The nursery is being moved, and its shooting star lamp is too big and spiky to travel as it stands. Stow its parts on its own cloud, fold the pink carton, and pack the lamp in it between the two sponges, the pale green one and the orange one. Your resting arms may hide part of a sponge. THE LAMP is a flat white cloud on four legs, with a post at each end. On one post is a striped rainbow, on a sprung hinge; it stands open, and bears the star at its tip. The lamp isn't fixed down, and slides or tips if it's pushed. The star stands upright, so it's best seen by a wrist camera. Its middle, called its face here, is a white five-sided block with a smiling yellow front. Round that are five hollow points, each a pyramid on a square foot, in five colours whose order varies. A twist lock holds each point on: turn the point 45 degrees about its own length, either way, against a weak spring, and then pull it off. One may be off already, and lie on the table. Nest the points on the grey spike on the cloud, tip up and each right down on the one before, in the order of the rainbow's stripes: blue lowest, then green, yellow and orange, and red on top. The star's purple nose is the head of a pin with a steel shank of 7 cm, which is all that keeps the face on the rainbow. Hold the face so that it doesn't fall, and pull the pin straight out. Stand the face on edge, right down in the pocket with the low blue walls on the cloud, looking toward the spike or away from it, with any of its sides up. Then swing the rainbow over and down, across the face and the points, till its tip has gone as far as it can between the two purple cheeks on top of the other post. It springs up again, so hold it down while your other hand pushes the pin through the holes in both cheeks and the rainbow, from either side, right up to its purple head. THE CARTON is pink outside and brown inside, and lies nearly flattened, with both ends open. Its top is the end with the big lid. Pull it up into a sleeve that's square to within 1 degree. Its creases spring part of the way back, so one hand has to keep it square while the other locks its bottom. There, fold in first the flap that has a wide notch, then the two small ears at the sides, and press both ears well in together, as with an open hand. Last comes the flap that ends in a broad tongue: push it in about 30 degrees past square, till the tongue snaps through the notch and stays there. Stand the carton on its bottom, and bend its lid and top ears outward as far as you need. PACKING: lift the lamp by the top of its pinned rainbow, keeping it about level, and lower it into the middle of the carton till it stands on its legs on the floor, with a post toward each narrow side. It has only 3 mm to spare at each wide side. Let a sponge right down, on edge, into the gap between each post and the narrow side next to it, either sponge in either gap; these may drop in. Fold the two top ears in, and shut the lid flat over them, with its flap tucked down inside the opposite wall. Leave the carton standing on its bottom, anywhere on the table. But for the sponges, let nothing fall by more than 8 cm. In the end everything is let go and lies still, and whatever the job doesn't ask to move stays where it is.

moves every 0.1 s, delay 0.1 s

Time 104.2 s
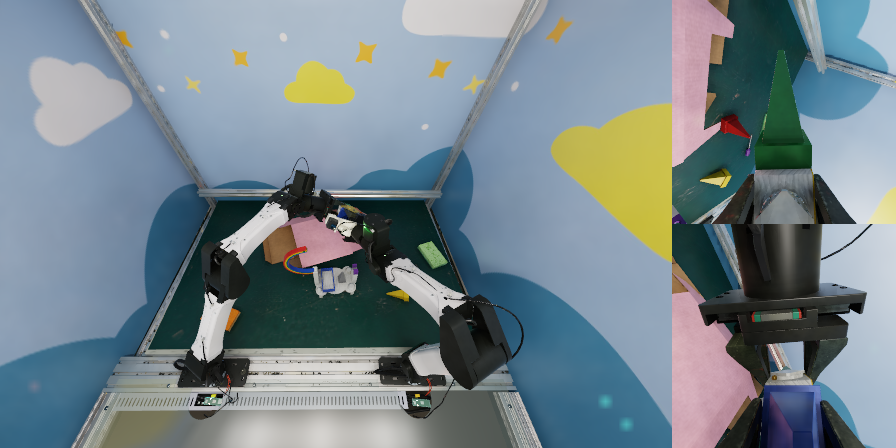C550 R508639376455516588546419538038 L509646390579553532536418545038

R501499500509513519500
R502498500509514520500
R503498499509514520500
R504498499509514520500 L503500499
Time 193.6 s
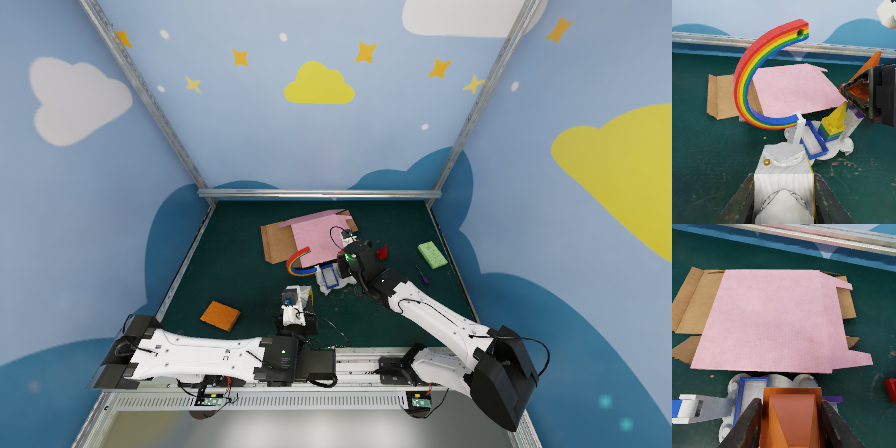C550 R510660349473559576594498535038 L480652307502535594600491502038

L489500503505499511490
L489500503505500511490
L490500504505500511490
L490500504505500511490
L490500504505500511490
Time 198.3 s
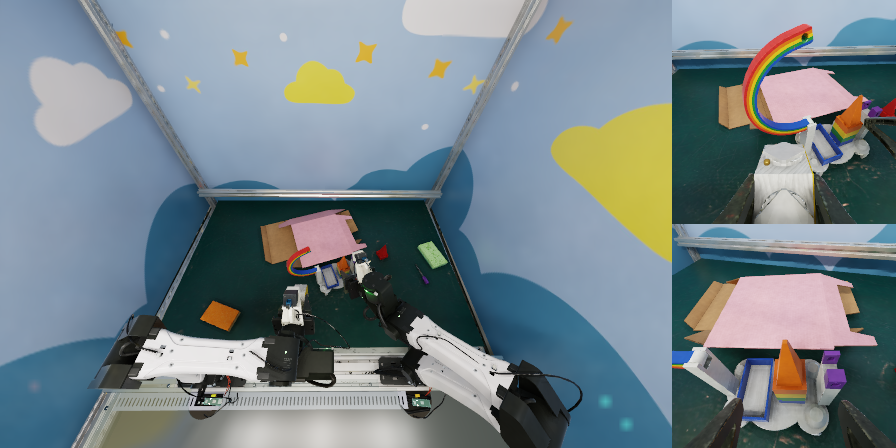C550 R519664336463542583592506538064 L477652308498531595600501501038

R531504486491496492500
R533505489490495491500
R530502491491495493500
R526502497493493494500
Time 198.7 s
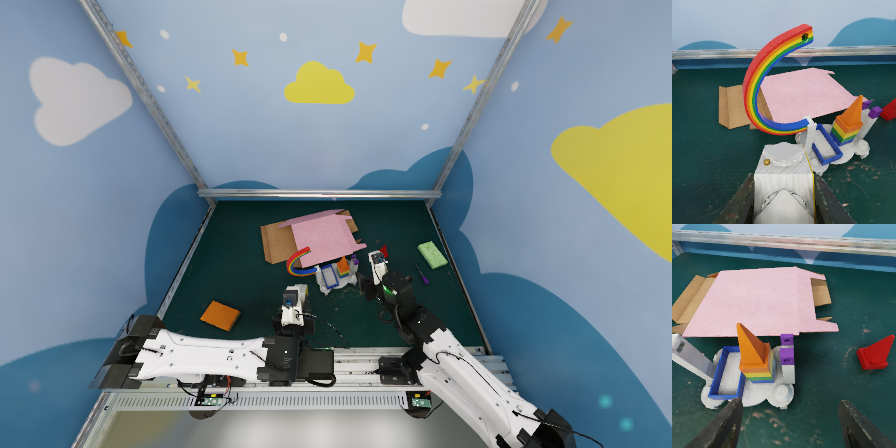C550 R533664335470548582594503533064 L477652308498531595600501501038

R525506503493491495500
R518506504494491496500
R513509508495490497500
R508511513497488498500
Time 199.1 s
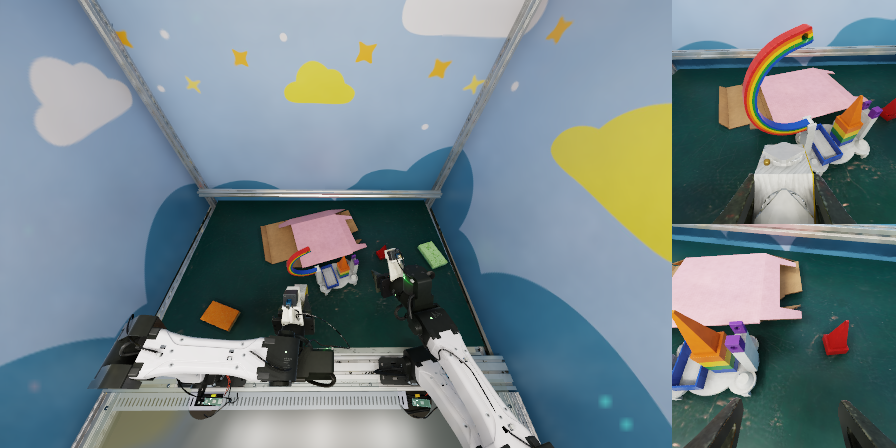C550 R543667337473554579595501532064 L477652308498531595600501501038

R514512520498490498500
R515512526500491498500
R512510529503490499500
R511508532504490499500
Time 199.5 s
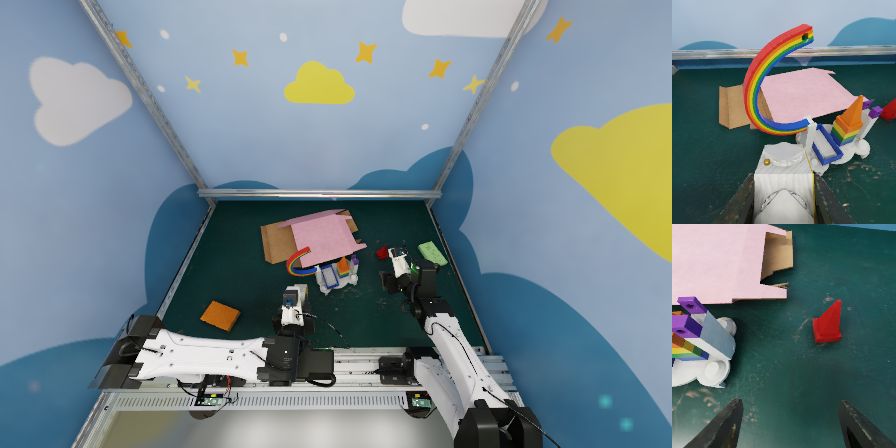C550 R552678343473563573594502533064 L477652308498531595600501501038

R512506535506491499500
R512505537506492499500
R512504537507492499500
R505497528507493499500
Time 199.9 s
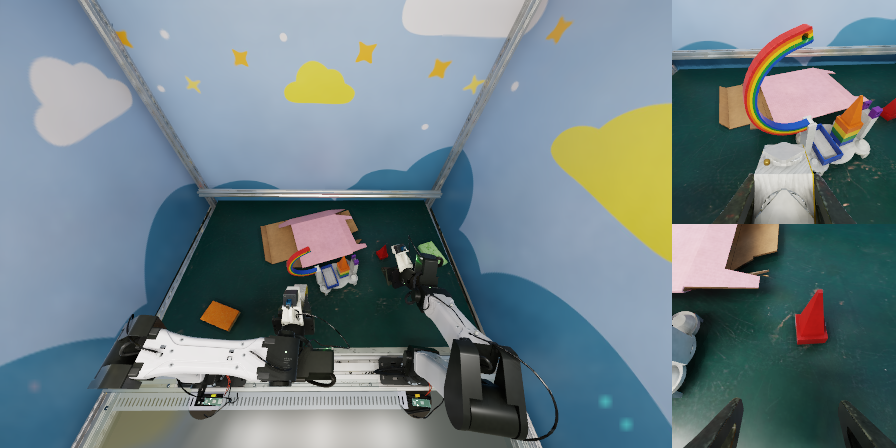C550 R558686351473565571594501535064 L477652308498531595600501501038

R502497526507493500500
R499498525506493500500
R500503526504494500500
R500503523503495501500
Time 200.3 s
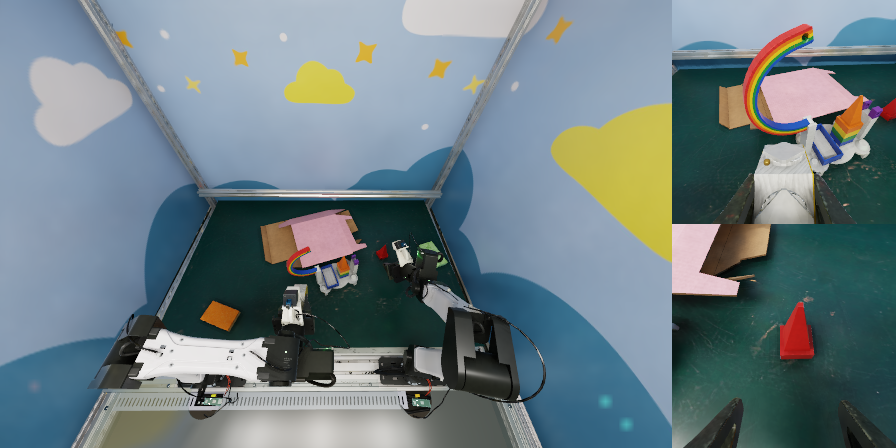C550 R560689358472564572593499537064 L477652308498531595600501501038

R497500519503496501500
R495498517503496501500
R494498515503496501500
R494500514502496501500
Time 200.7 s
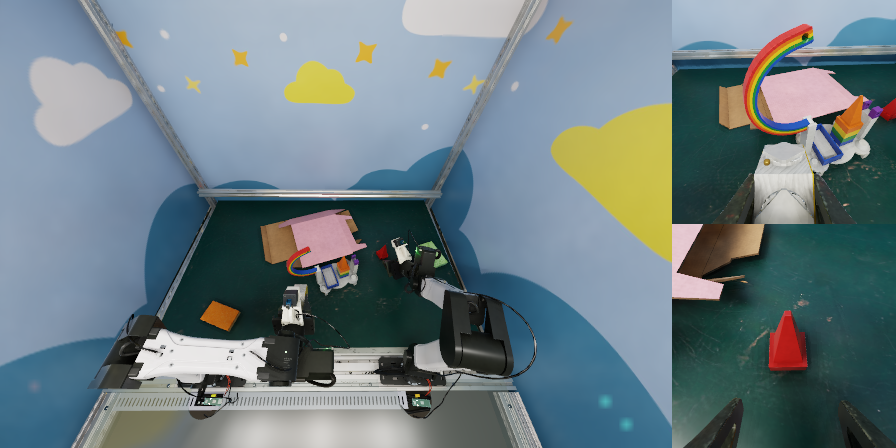C550 R560691361472563573593498537064 L477652308498531595600501501038

R493501513502497501500
R492501513502497501500
R493500512501497501500
R495498510
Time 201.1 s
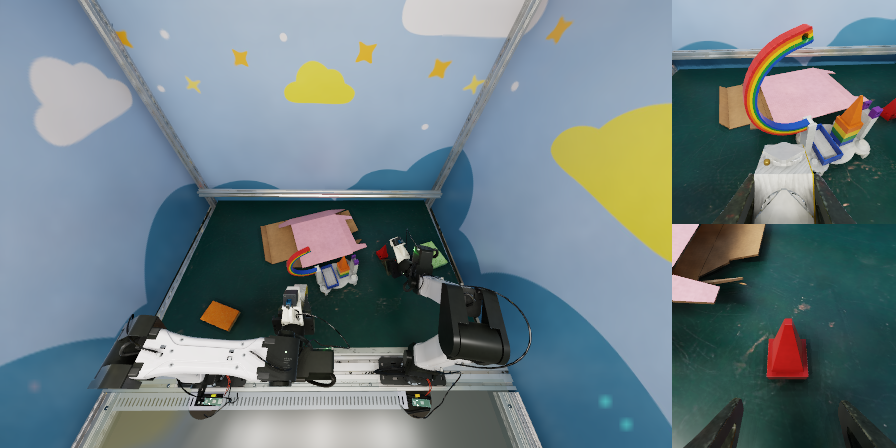C550 R559692363471562573592498539064 L477652308498531595600501501038

R496497509
R496497507
R496498506
R496498505
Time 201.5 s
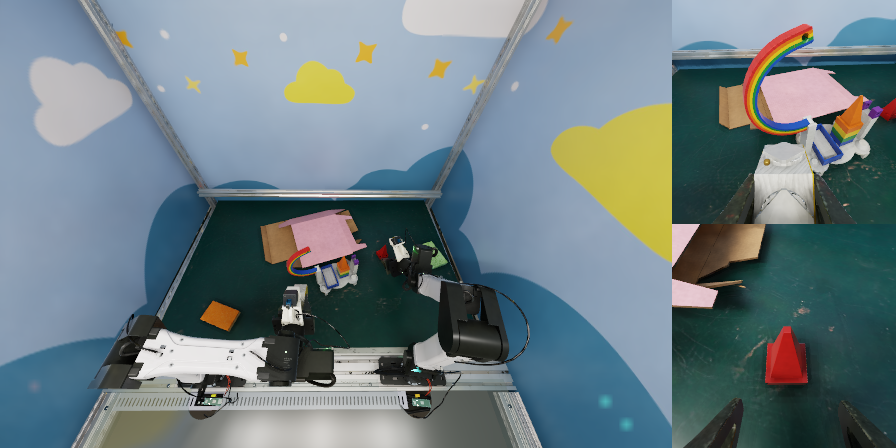C550 R559692364471562573592497539064 L477652308498531595600501501038

R496498505
R496499505
R496499505
R496498505
R496499505
R496499505
R496499505
R496499505
R496499505
R496499504
R496499501
R497500499
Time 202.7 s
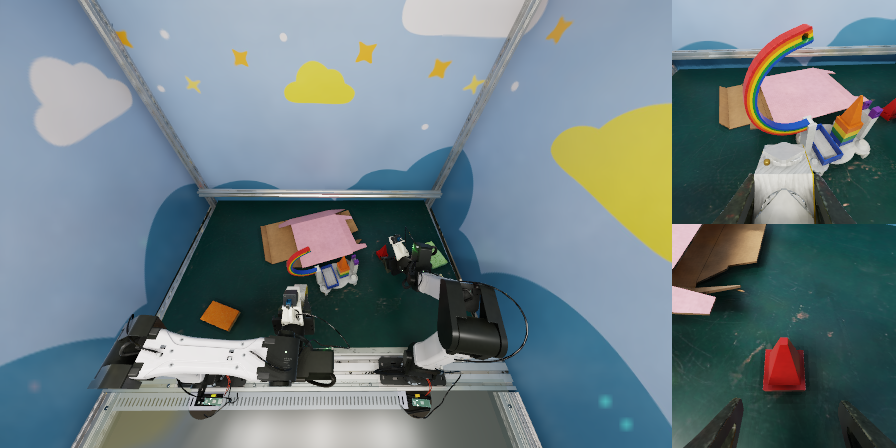C550 R559691366471561574592497539064 L477652308498531595600501501038

R497501498
R497501498
R497501498
R497501498
R497501498
R497501498
R498501499
R498501499
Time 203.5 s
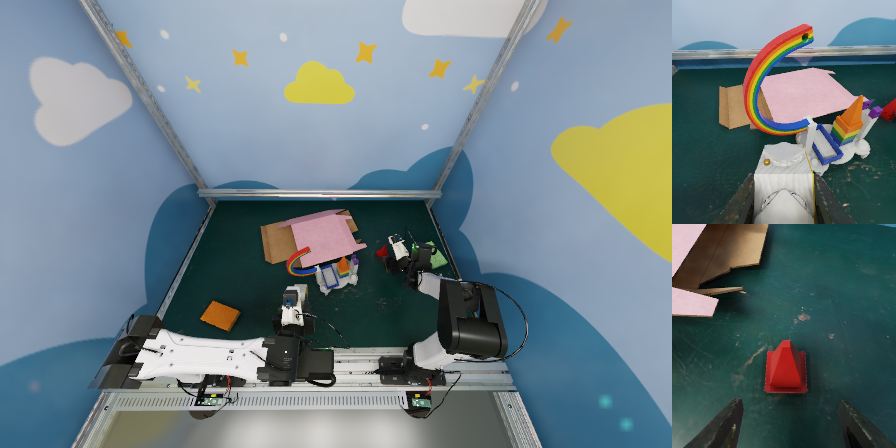C550 R558691366470561573592498540064 L477652308498531595600501501038

hold
hold
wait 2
R497506505
R494510510500500501500
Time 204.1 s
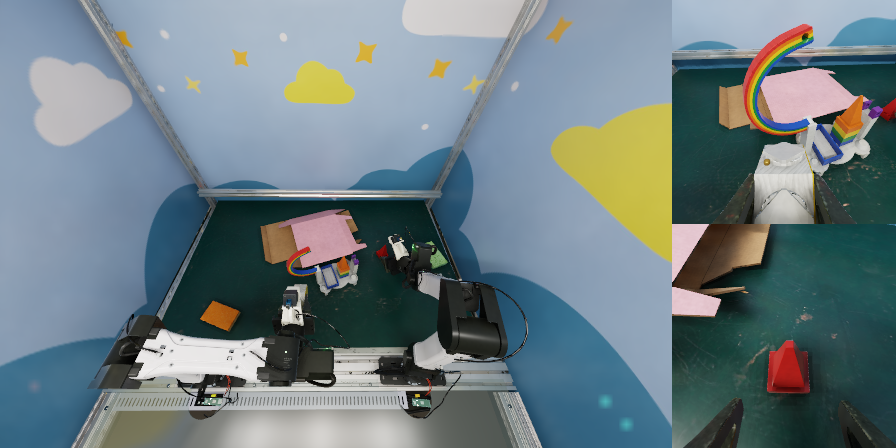C550 R557693366469562572591499540064 L477652308498531595600501501038

R495509510
R497505512503500500500
R499500515505501500500
R498500517506501499500
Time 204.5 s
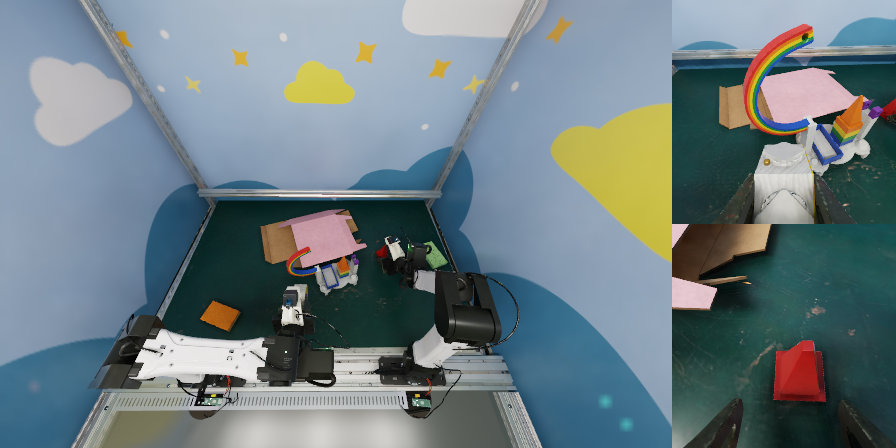C550 R556696368467563570591501541064 L477652308498531595600501501038

R499499513505501499500
R500499511504501499500
R502498512504502499500
R501499512504502499500
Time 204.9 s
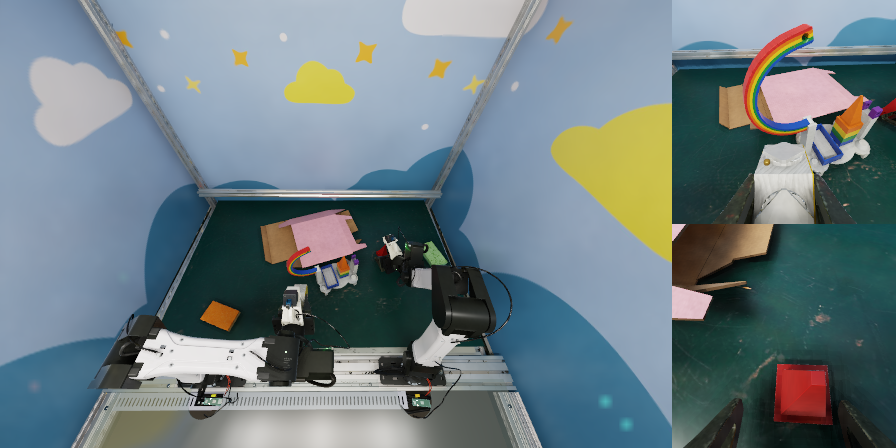C550 R554698371466562571591502542064 L477652308498531595600501501038

R500501511504502499500
R500501511504502498500
R502499511504502498500
R504497509504502498500
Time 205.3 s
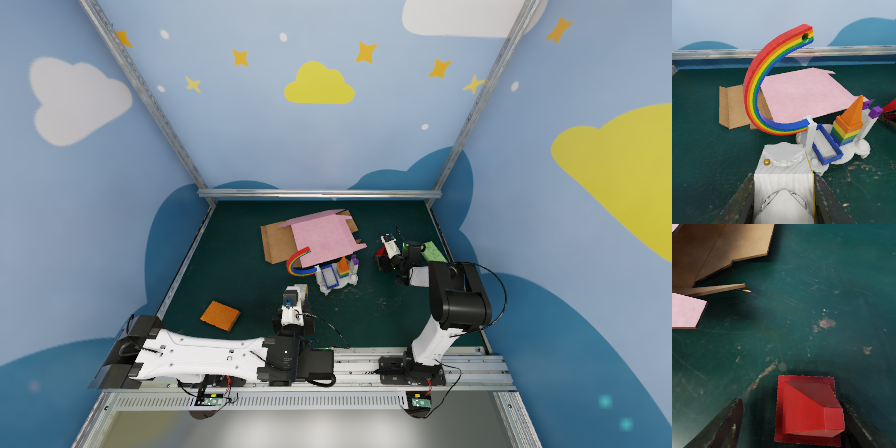C550 R552700372465562571590502543064 L477652308498531595600501501038

R505496507504502498500
R505496506503502498500
R505497505503502498500
R505497505503502498500
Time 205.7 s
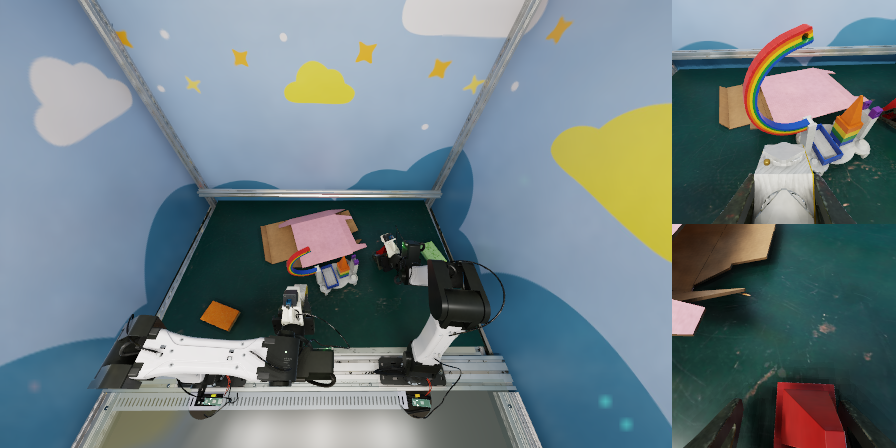C550 R552699373465561571590502543064 L477652308498531595600501501038

R505498504502502498500
R505498504503502498500
R505498504503502498500
R505499503502502498500
R505499503502502498500
R505499503502502498500
R505499503502502498500
R505499503502502498500
R505499503502502498500
R505499503502502498500
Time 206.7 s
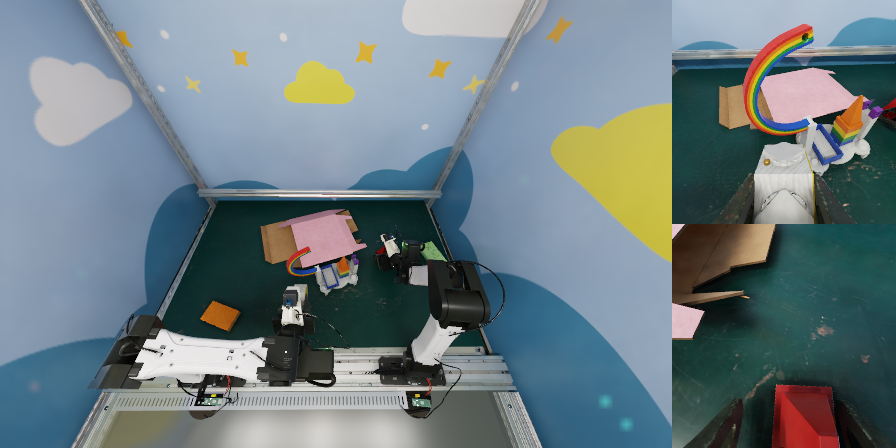C550 R553699373466561572591501542064 L477652308498531595600501501038

R504500502
R503500501
hold
hold
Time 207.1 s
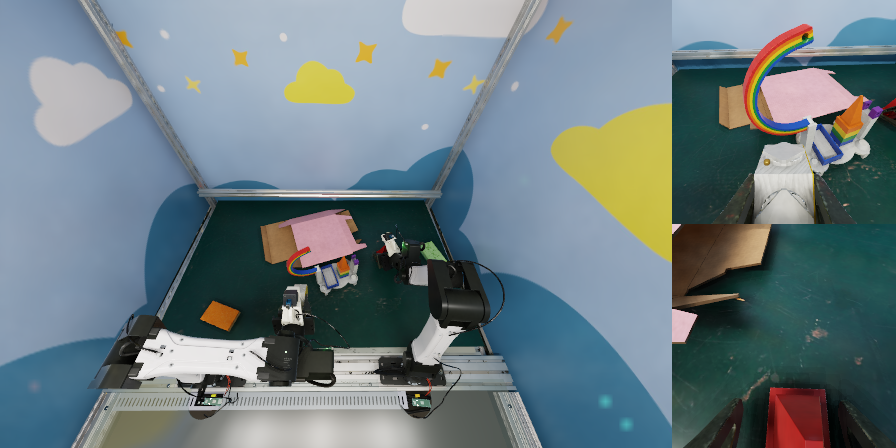C550 R553699374467560573591500541064 L477652308498531595600501501038

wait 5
R500501498
R500501498
R499501498500500500494
R500501498500500500494
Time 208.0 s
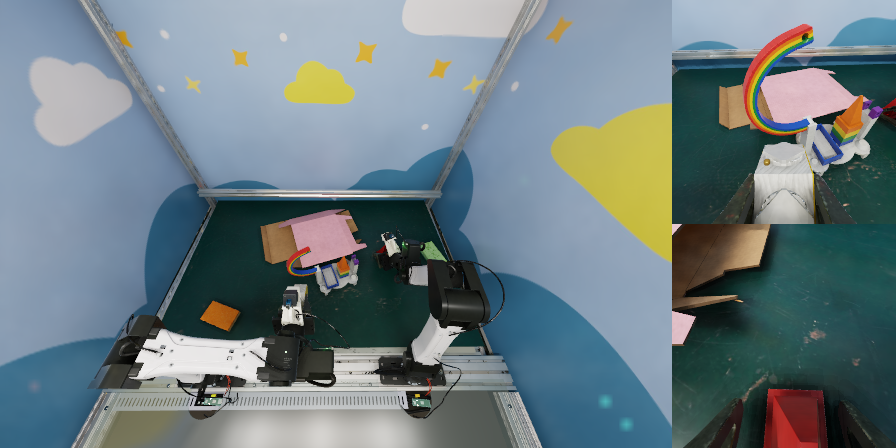C550 R553698374468560573591499541062 L477652308498531595600501501038

R500501498500500500488
R500502498499500500488
R499502497499500500488
R499503497499500500488
